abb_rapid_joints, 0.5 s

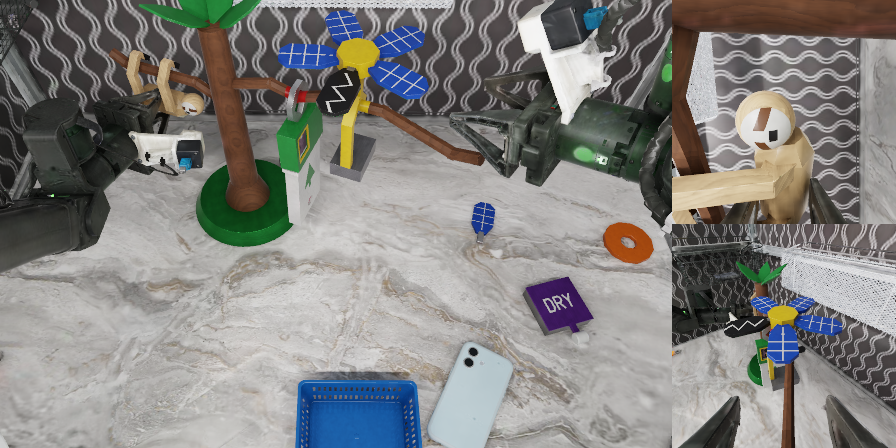R joints 9 77 76 -17 -41 -12, 381 -138 373, 61 75 -24, 78 -63 0, 62. L joints 2 112 66 38 23 92, 565 260 197, 93 -35 -14, -14 4 -99, 36. Camera 0 4 714, 57 0 -82, 0 -100 1
T_ROB_R: MoveAbsJ [8.5,77.3,76.5,-17.2,-41.2,-12.5], vmax, fine, tool0;
T_ROB_R: g_MoveTo 62.3;
T_ROB_L: MoveAbsJ [2.2,112.3,66.3,38.1,22.5,92.2], vmax, fine, tool0;
T_ROB_L: g_MoveTo 35.8;

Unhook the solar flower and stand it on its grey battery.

T_ROB_R: g_MoveTo 61.9;
T_ROB_L: MoveAbsJ [2.4,113.3,64.6,41.9,22.9,91.8], vmax, fine, tool0;
T_ROB_L: g_MoveTo 0.6;
